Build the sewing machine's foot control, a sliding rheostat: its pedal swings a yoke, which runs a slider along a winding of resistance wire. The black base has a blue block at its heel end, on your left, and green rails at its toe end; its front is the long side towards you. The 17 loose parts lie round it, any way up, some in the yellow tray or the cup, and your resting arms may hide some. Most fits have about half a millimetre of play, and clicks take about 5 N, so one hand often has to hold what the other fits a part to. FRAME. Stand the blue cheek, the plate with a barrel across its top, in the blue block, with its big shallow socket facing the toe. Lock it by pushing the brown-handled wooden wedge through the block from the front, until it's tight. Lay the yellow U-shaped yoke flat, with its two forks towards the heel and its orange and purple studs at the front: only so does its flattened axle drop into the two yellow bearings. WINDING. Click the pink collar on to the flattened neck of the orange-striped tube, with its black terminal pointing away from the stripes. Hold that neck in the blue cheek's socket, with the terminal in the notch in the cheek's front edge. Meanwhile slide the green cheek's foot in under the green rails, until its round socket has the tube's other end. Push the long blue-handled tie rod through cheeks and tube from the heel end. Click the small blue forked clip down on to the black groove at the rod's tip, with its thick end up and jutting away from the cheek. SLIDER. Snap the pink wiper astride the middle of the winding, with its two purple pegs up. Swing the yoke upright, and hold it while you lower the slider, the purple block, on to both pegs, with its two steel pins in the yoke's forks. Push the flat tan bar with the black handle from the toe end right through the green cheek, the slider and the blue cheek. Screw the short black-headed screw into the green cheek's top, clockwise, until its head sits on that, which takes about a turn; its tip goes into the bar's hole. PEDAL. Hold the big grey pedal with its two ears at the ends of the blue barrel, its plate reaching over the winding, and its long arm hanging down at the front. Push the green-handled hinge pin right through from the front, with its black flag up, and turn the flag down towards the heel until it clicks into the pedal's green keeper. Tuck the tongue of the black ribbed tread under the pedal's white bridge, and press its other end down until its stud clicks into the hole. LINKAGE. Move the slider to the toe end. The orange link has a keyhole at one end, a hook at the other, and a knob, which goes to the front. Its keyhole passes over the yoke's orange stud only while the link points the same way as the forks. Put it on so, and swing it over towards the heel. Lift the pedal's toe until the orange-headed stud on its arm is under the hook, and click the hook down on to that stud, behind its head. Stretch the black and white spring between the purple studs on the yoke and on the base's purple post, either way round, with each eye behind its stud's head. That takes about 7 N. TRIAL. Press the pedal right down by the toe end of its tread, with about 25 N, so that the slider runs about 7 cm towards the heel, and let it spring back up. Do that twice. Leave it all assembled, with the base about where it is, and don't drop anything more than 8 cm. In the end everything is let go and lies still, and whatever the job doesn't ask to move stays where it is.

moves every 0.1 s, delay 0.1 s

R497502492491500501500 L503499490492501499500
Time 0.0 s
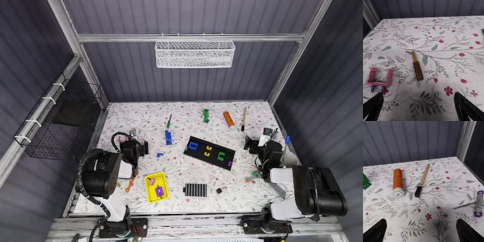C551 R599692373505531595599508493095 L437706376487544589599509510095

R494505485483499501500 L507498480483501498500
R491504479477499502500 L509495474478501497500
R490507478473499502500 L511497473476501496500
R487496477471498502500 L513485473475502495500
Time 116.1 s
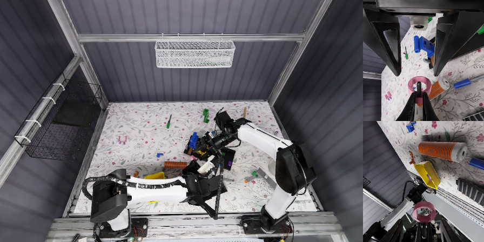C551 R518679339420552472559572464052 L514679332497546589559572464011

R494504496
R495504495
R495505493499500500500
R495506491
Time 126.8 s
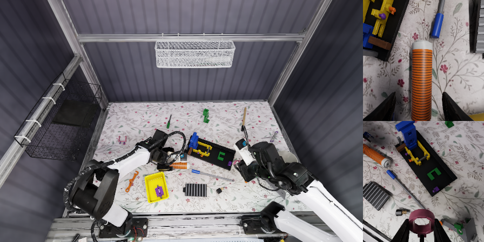C551 R561673326469579552586500551034 L491705342546587517496522402063

L505497497500502496500
L503497498500501497500
L501497499
L500497500
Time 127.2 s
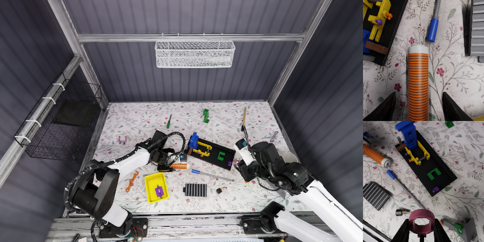C551 R561673326469579552586500551034 L493705341550585515494521402063

L500498501
hold
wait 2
L505506504501499500500
L510511507502499499500
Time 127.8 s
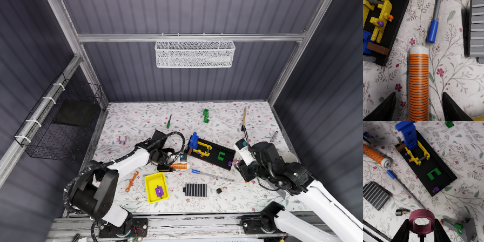C551 R561673326469579552586500551034 L493704341550585516494521402063

L513516509503499499500
L512520508
L509516506
L506513505500498502500
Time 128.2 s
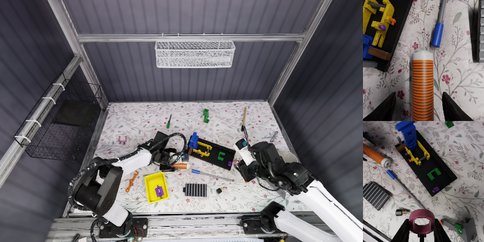C551 R561673326469579552586500551034 L496707343552583518494524403063

L504513502499498502500
L503516500498498503500
L502517499498498503500
L501518498497498504500
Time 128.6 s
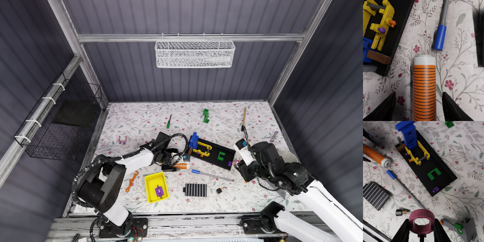C551 R561673326469579552586500551034 L498709344553583518494525403063

L501518498497498504500
L501516499497498504500
L500513499498498503500
L499510500499498503500
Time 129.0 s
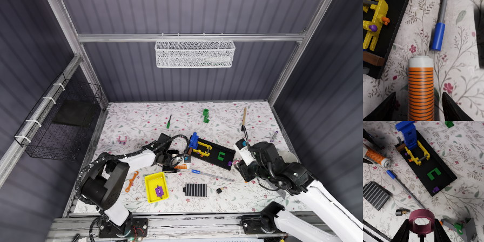C551 R561673326469579552586500551034 L498711343552584517494523403063

L499509500499498503500
L498509499499498503500
L498509499498498503500
L498508499498499502500
